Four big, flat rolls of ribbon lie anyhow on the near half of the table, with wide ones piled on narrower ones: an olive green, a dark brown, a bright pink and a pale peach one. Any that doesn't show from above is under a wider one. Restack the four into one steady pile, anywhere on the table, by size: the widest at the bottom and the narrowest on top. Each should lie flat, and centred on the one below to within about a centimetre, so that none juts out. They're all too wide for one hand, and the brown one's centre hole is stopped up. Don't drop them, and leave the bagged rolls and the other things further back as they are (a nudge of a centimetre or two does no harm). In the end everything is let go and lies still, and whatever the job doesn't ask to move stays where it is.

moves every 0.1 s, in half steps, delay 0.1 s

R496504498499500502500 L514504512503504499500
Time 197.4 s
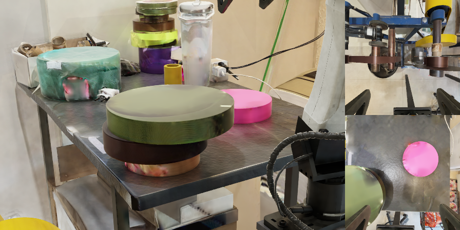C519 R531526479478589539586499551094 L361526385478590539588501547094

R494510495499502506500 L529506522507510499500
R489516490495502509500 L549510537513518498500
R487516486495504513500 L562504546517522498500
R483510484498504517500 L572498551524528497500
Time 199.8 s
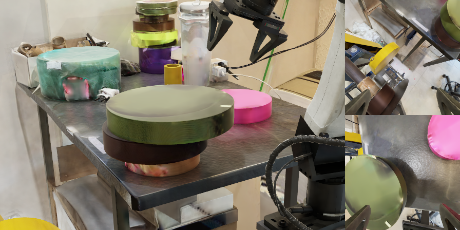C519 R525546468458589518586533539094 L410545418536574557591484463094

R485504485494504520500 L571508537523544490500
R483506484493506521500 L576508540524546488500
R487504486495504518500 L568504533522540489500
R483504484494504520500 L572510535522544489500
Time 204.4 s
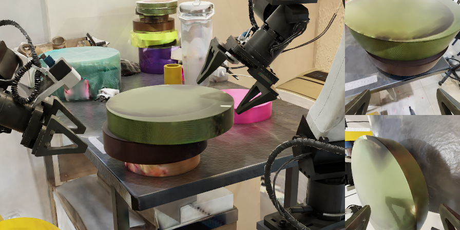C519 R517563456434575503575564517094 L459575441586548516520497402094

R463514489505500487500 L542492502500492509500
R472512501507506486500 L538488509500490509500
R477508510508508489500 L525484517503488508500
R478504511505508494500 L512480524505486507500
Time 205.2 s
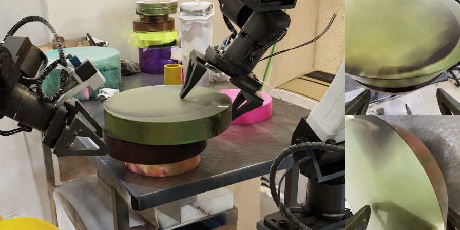C519 R510567451444583502582555518094 L468576439584553514521494402094

R472496510509502500500 L495482518508492502500
R477494513508502502500 L495482518508492502500
R484494517508502502500 L496480516509494500500
R489494517508500502500 L498482512507496499500
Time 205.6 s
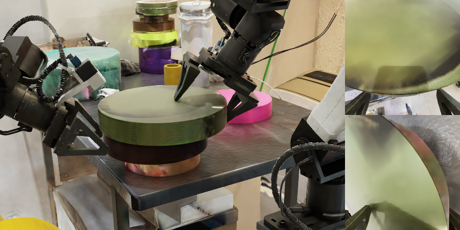C519 R508567450445583502582554517094 L468576440583554517523495403094

R489494517508500502500 L499482506505498498500
R489494517510500503500 L498484504
R489494517510500503500 L499484502
R491494518508500502500 L500486500
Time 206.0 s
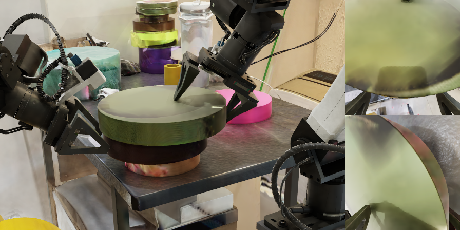C519 R508567450445583503582554517094 L468576441583553518524496403094

R492496516508500502500 L500486500
R494496512506500501500 L500488500
R494496511 L498494499
R496496507
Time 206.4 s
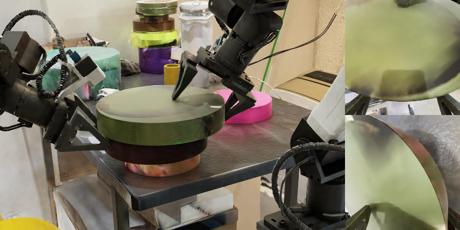C519 R507567451445583505582554519094 L468574441583553519524497403094

R498496504
R499496502
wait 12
R492498498501498503500 L509500500504500502500
R483498498 L514500503507500504500
R480498499 L516500504507500504500
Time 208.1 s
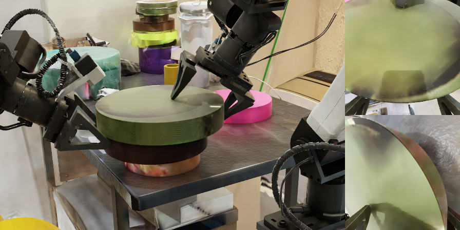C519 R507567452445583506582553519094 L468574441583553519524498403094

R481498497502496505500 L514502503507500504500
R483500493501494507500 L517498502508502502500
R485492494502496505500 L518484500506504497500
R486486497502496505500 L518472500507506490500
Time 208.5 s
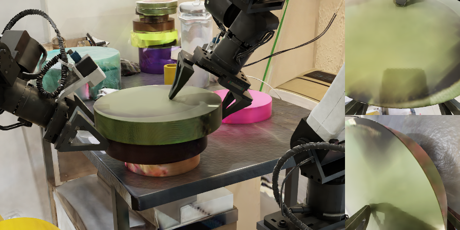C519 R506567453445583506583553520094 L467574442582554520525498403094

R486486497502496505500 L520472501507506490500
R486488497502496505500 L520472501507506490500
R486488497501496507500 L520472501507506490500
R486488497501498507500 L520472501507506490500
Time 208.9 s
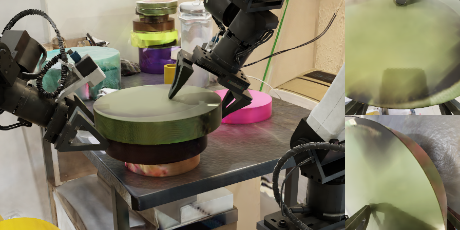C519 R506567453446584507583552520094 L467574442582554520525498403094

R487488495501496507500 L520474501507506490500
R486488497501496507500 L520472501507506490500
R487490495501496507500 L520474501507506490500
R487490495501496507500 L518474500506506492500
R476484485497492514500 L533458497514512487500
R465476477493486521500 L546442495521518482500
R465476477493486521500 L546442495521518482500
R463468481493486521500 L541422490519518481500
R460456486495486522500 L540404487520518479500
R458450489495484522500 L534396491519518481500
R456444493495484522500 L529390497521516482500
R454442496497484523500 L526384502521514482500
R455442499497484523500 L523384503523514483500
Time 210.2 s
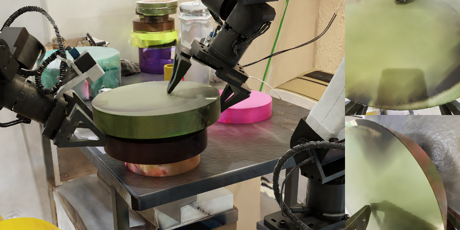C519 R505563454447584506583552520095 L467572443582554520526496404094

R459454492497484523500 L528394499523514483500
R464464486495484522500 L532402494523516483500
R467472481495484522500 L535412489522516484500
R467474481495484522500 L537414490522516484500
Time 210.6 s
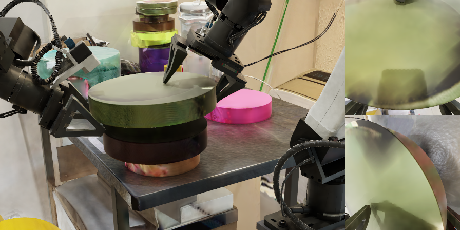C519 R504560455446584506583552521095 L466569444582553521527496404094

R469474482495486522500 L536414492522516484500
R468474483495486522500 L536414492522516484500
R468474483495486522500 L536414492522516484500
R468474483495486522500 L536414492522516484500
R458474485492480523500 L534416504523516483500
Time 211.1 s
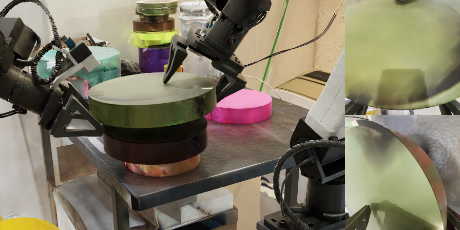C519 R504560455446584505583552521095 L466569443582553521527496404094

R447472488487474525500 L532418517522514480500
R437468503489470526500 L522424532521508482500
R432464514489468526500 L517432545522504484500
R431466520489466526500 L513432557524502485500
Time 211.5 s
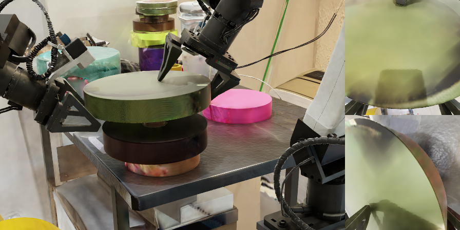C519 R500560459446584502582552523095 L463567446581553523530495405094

R429468524487464525500 L514436564524500488500
R425474526485462524500 L510440571524498488500
R423476525482462522500 L508442574523496490500
R439480500482468522500 L522446557523502490500
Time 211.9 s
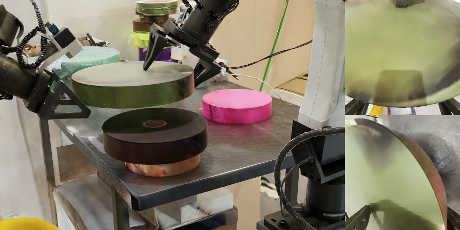C519 R493557470445583497579554530095 L456564454579553531539496408094

R441480496480468521500 L523446559523502490500
R438480497476466519500 L521446563523502490500
R442482490476468519500 L524448558526504489500
R435484491476468519500 L518450566525502491500
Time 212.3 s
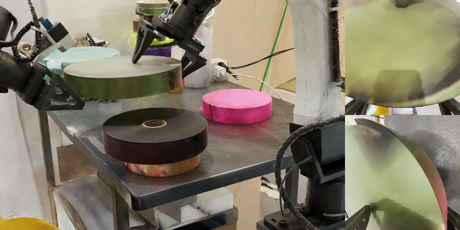C519 R485556482445583492576554537095 L451562463576553538547496412094

R438484490473470517500 L518452566525504491500
R444482482476472517500 L525450560527506492500
R439490484473474517500 L521456563527506492500
R439494484469474516500 L521464563524510492500
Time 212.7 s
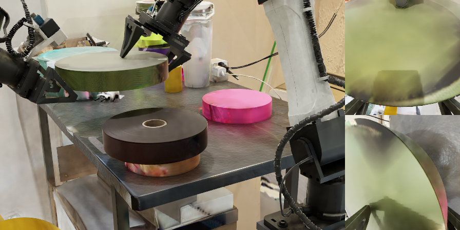C519 R480555490445583489573554541095 L447562469574553542551496414094

R442494477469476516500 L528464558524510492500
R440512477475478518500 L530478554526514493500
R442526472476480519500 L539490545525518491500
R444524473479482518500 L543488543527520492500
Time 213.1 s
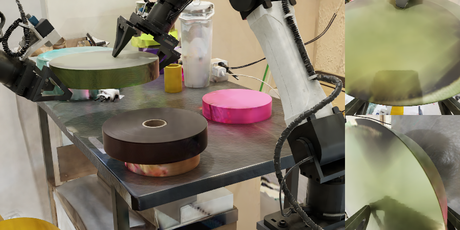C519 R475558500445582487572555543095 L442564477572553544554496416094

R447528463482482522500 L548508538534520491500
R452524450487482525500 L550516530536520492500
R455518443491482527500 L553518528540520492500
R462518439488482523500 L558518523539520491500
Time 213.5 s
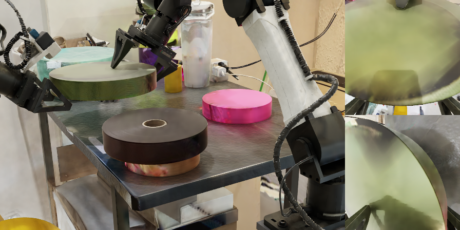C519 R474567503444582486571556543095 L441573480572553544555495416094

R465502437489482521500 L561504521539520491500
R465488434491482522500 L561490521539520491500
R465486432489482521500 L560488518536520492500
R465478432489482521500 L560480518536520492500
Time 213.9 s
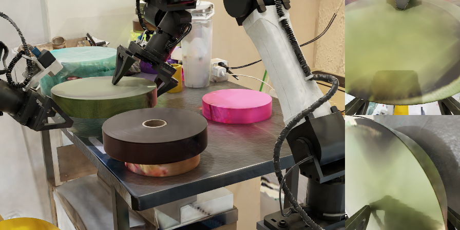C519 R474573503444582486571556543095 L441579480572553545554496416094

R466474430487482520500 L561476516534520491500
R467474429485482519500 L560476515534520491500
R467478429485482519500 L561480514533520493500
R468480427484482518500 L562482512531520492500
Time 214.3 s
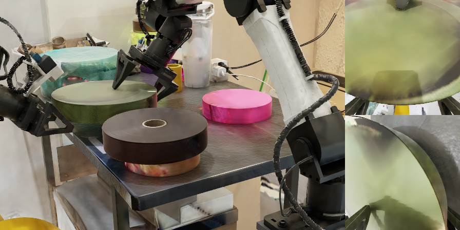C519 R474575503444582487571556543095 L441581481572552545554497416094

R469484425484482518500 L562484512531520492500
R469478425484482518500 L562478512531520492500
R469474425484482518500 L562476512531520492500
R469468425484482518500 L562470512531520492500
